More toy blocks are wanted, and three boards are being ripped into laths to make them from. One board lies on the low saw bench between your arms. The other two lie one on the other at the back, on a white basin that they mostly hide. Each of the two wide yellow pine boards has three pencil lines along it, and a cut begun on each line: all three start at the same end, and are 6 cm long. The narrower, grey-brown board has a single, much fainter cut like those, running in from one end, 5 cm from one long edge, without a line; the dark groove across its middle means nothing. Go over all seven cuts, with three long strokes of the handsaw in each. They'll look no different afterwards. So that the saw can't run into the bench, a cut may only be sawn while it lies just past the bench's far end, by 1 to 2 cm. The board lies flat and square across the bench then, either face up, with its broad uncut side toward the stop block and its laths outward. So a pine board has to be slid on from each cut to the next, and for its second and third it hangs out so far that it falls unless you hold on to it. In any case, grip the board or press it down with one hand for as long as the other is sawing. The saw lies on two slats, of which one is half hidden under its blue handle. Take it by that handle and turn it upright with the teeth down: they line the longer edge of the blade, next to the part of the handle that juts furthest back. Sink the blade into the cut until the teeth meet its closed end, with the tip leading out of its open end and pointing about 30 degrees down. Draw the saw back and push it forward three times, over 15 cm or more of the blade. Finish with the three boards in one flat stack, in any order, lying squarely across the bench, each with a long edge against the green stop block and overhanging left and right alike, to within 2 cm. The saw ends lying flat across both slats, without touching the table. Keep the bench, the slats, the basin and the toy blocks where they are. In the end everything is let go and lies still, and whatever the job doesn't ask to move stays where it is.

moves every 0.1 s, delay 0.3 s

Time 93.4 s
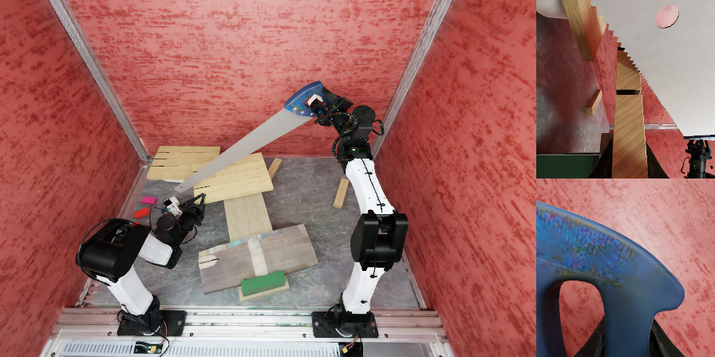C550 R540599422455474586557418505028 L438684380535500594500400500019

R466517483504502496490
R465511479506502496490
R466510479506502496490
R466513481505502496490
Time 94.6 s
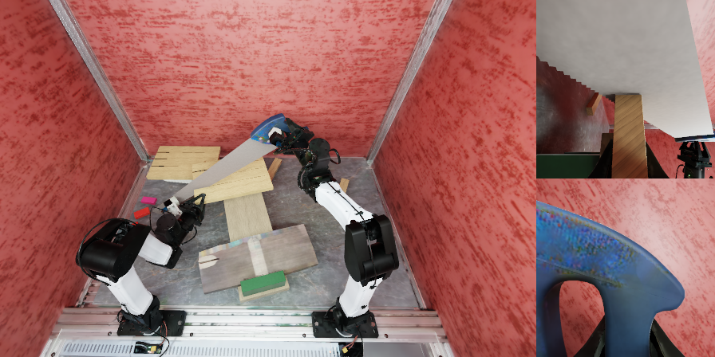C550 R513621412457479588555417507028 L438684380535500594500400500019

R491506508
R491506508
R491505508
R491506508
R493505506
R497503503
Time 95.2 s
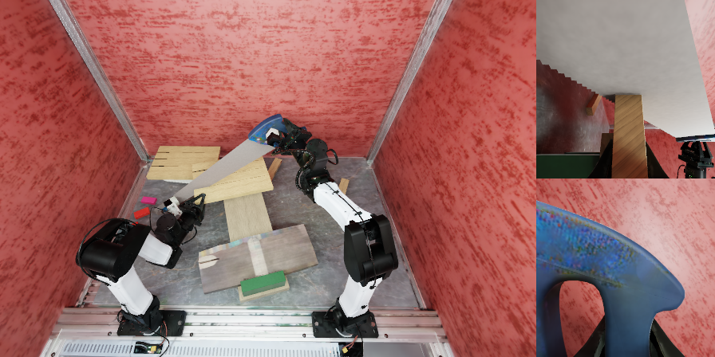C550 R511621412457478587555417507028 L438684380535500594500400500019

hold
hold
hold
R508498504499498497490
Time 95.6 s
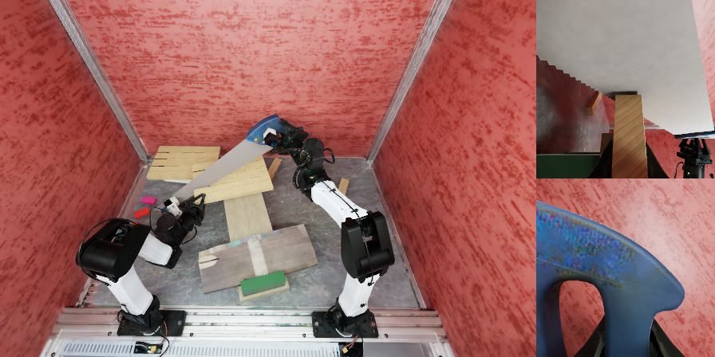C550 R509623413456479587555417508028 L438684380535500594500400500019

R515497507496496496490
R539486514494494496490
R563479520491495498490
R582472524491497499490
R587472524490498499490
R570480519493500500490
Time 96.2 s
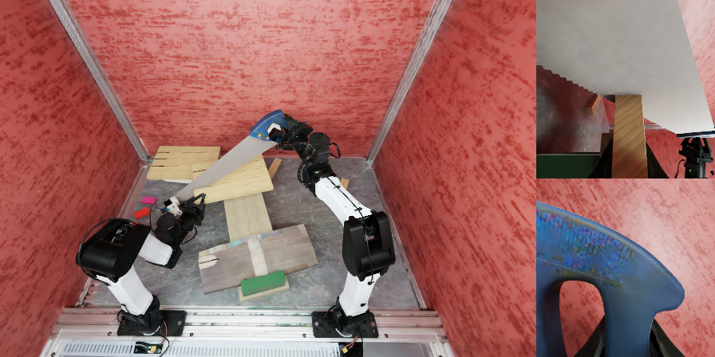C550 R515617416453479586554416509028 L438684380535500594500400500019

R556487514494503500490
R522502504497505500490
R498510498500507499490
R468525489502508500490
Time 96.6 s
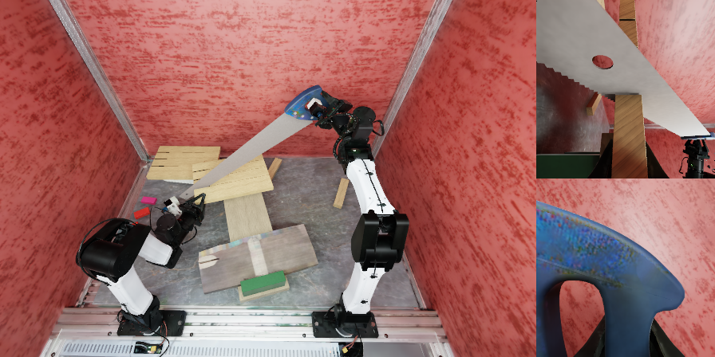C550 R542601423454478586554416508028 L438684380535500594500400500019

R447534480504509500490
R429535472505508499490
R424529469507506497490
R441522474505504497490
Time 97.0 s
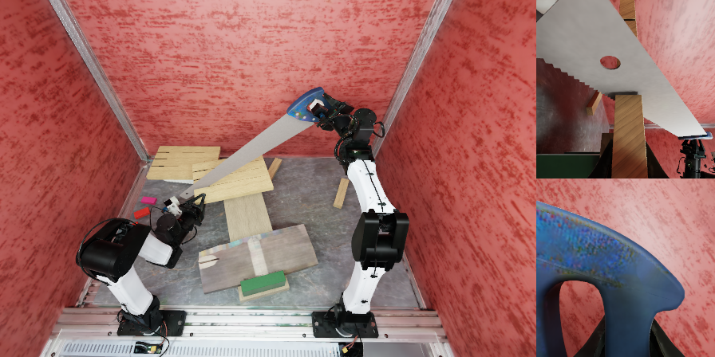C550 R539607423456480587556418510028 L438684380535500594500400500019

R458520481503502497490
R491508492499499498490
R514503501496497498490
R545490511493496498490
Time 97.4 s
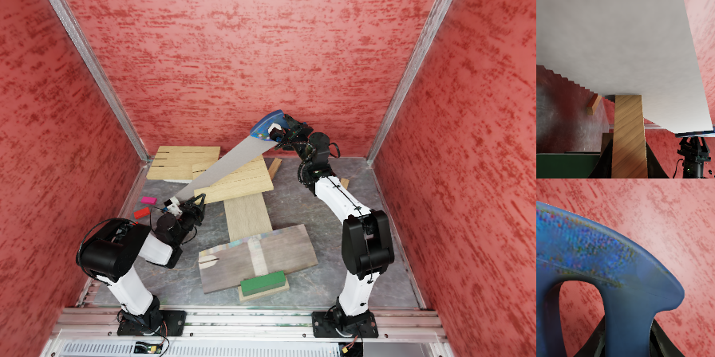C550 R510621415454479586554416509028 L438685380535500594500400500019

R567479518491496498490
R584468521492497498490
R588468521491498499490
R571478518493500499490
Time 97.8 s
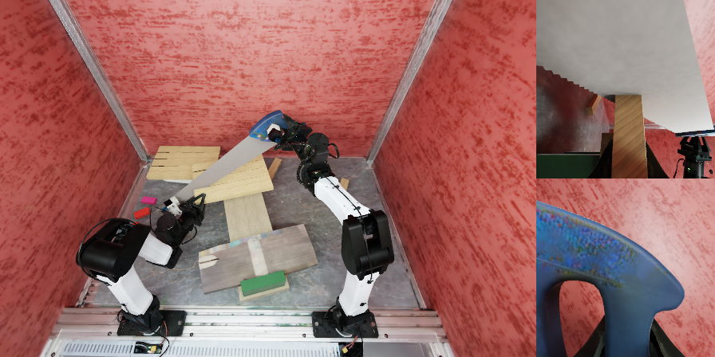C550 R514618417453479586554416509028 L438684380535500594500400500019

R554488515494502500490
R521504506496505500490
R498513499499507500490
R468527489501508500490
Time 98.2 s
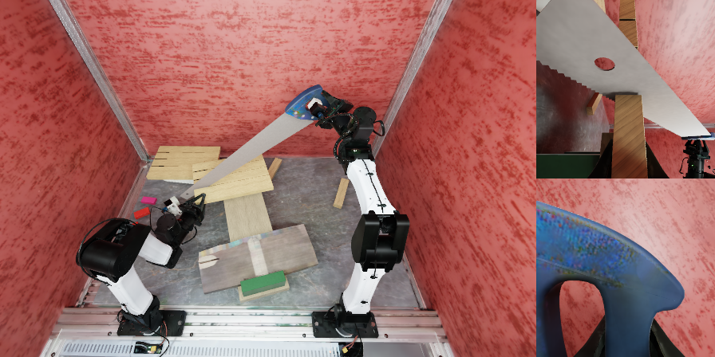C550 R543601423454478586554416507028 L438684380535500594500400500019

R446535480503509500490
R428535472505507499490
R423529468507506497490
R441523474505503497490
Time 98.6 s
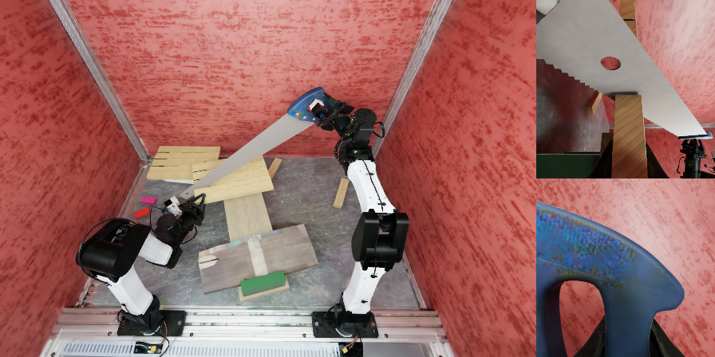C550 R539607423456480587556418509028 L438684380535500594500400500019

R457521480502501497490
R489509492499499497490
R512504501495497498490
R543491511493496498490
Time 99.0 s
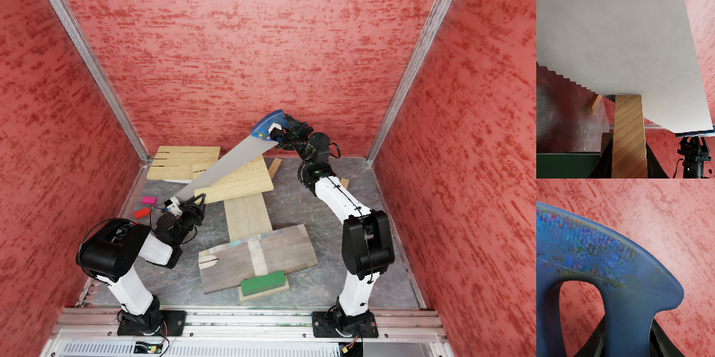C550 R511620415454479586554416509028 L438685380535500594500400500019

R567479518491496498490
R584469522491497499490
R588469522491498499490
R570478518493500500490
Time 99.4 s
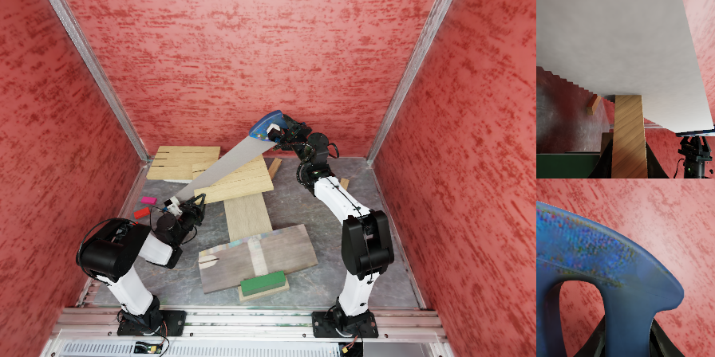C550 R514618417454479586554416509028 L438684380535500594500400500019

R555488515494502500490
R521504505497504500490
R498512498499506500490
R468526488501507500490
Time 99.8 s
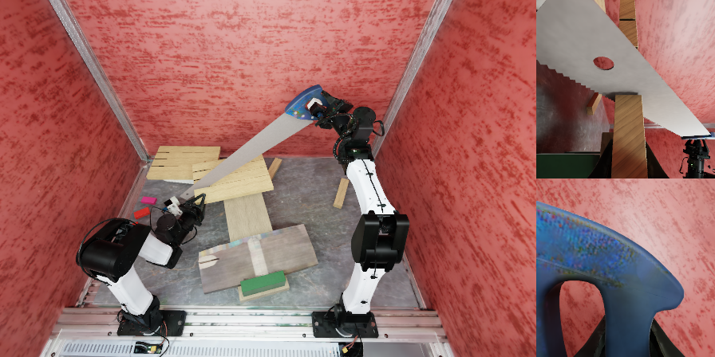C550 R542601423455478586554416507028 L438684380535500594500400500019

R446534480503509500490
R427534471505507498490
R422529468507505497490
R440523473505503497490
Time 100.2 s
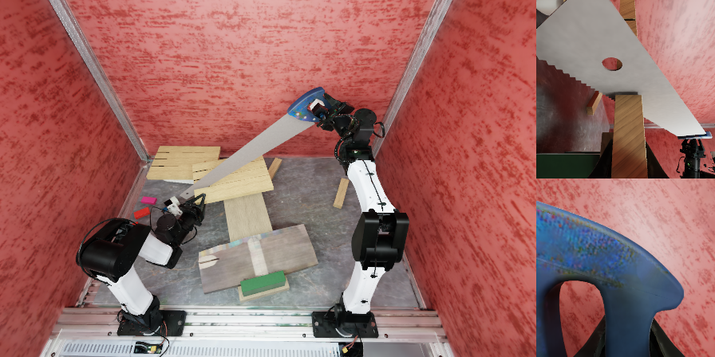C550 R540607423456480588556418509028 L438685380535500594500400500019

R457521480502501497490
R489509491498499498490
R513503500495496498490
R545490510492495499490
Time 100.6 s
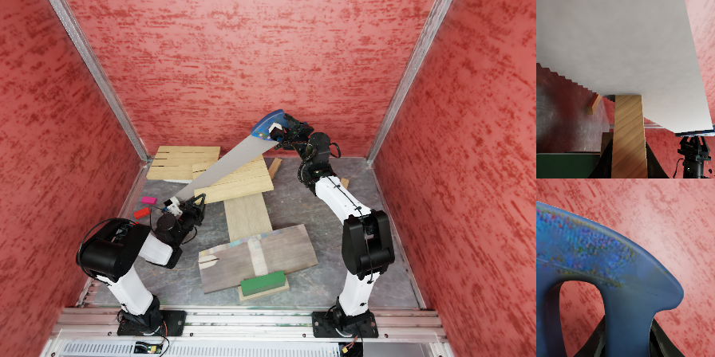C550 R511620415454479586554416509028 L438685380535500594500400500019

R569477517490494499490
R591467522491495501490
R600468524490495503490
R600483526490496506490
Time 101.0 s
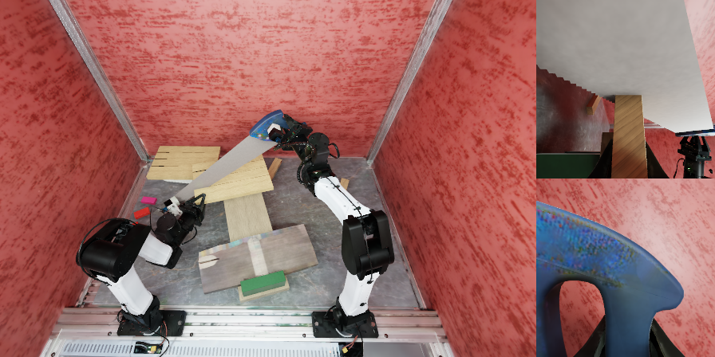C550 R515618417454479586554416509028 L438685380535500594500400500019

R599496528490497509490
R583509524490499510490
R568512519491500509490
R539509510493500508490
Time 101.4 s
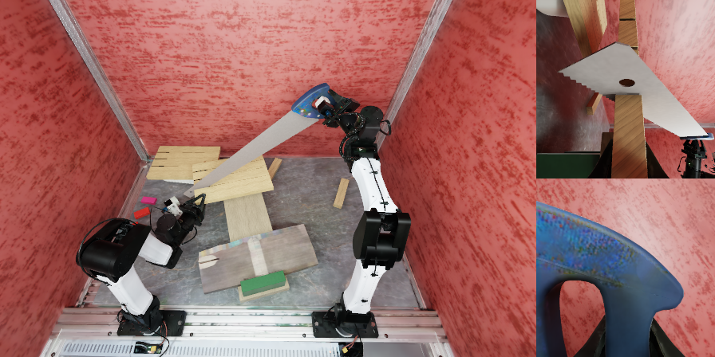C550 R550600425454476586556417507028 L438684380535500593500400500019

R518501503497500506490
R505499499497500505490
R503499499497501505490
R503502501496501505490
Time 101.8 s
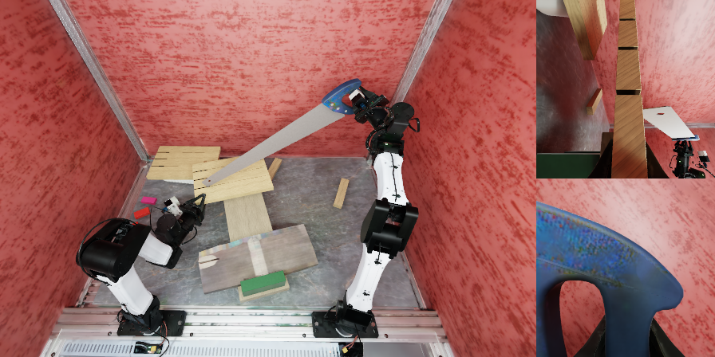C550 R572602430457476587562422509028 L438684380536500593500400500019

R504503501495501505490
R504504501495501505490
R504504502495501505490
R504504502495501505490
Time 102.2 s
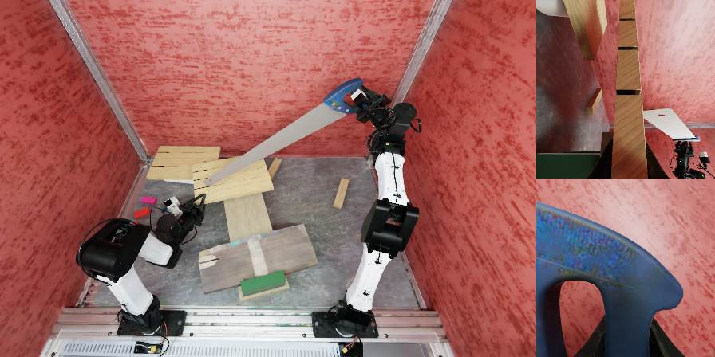C550 R572601430457475586562422508028 L438684380536500593500400500019

R504504502495501504490
R504504502495502504490
R503503501497501503490
hold
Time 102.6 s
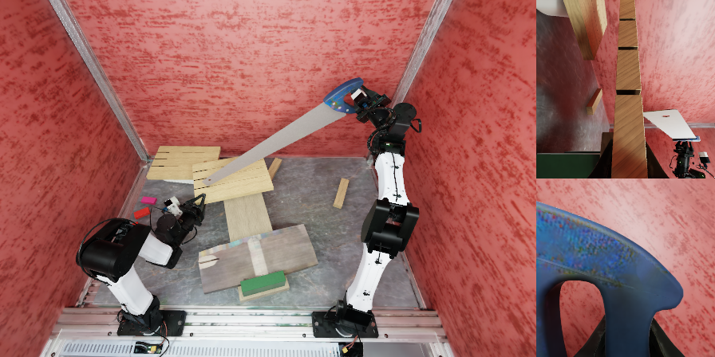C550 R572601430457475587562422509028 L438684380536500593500400500019

hold
R499499498
R499499498
R499499498
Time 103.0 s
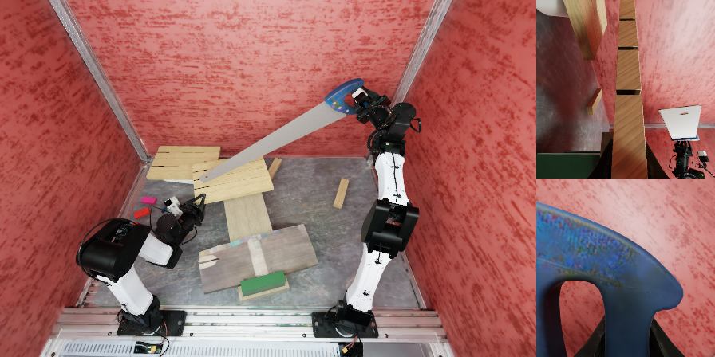C550 R573602431459476588565425510028 L438684380536500593500400500019

R499499498
R499499498
R499499498
R499499499
R499498498
R498498498
R499498498
R499497498
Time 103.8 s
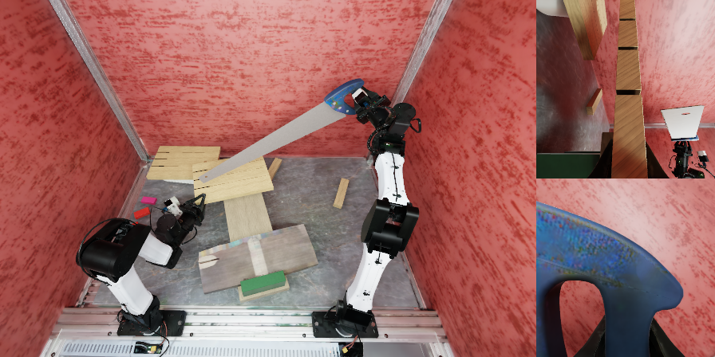C550 R573602431459477588565425511028 L438684380536500593500400500019

R499496498
R498495498
R496493497501501503490 L500481501507499498490
R494490496501503508490 L499463501514499495490
R482489493500504516490 L500460497515499495490
R470488492499504522490 L501458493515499494490
R459491491498503526490 L503460483514499494490
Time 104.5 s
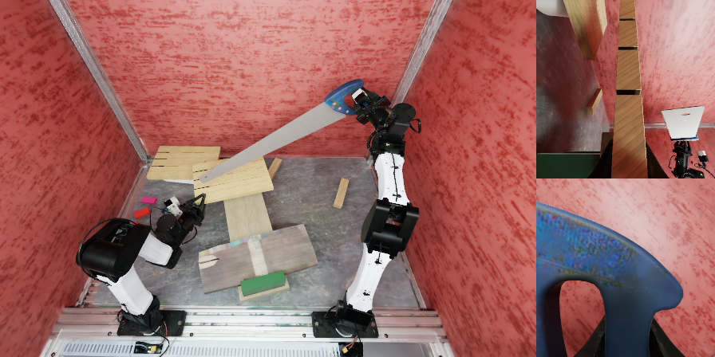C550 R573603431459477588566426511028 L438684380536500593500400500019

R456492491497503527490 L504464474512498493490
R459494491497503526490 L507466468512498492490
R463496492497503524490 L510468465511500492490
R473498495498503518490 L515467463511503491490
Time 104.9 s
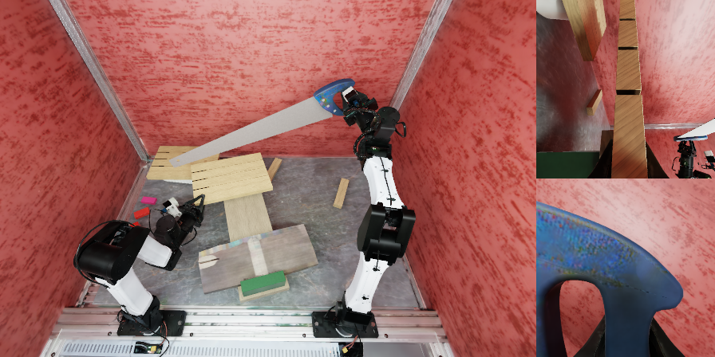C550 R561602428465473590578439513028 L438684378533500594501400499019

R480500497498502512490 L518466462512505491490
R493498499500502507490 L520466468512507491490
R500496500501502504490 L520465476512509491490
R504495500502502503490 L517465485512508490490
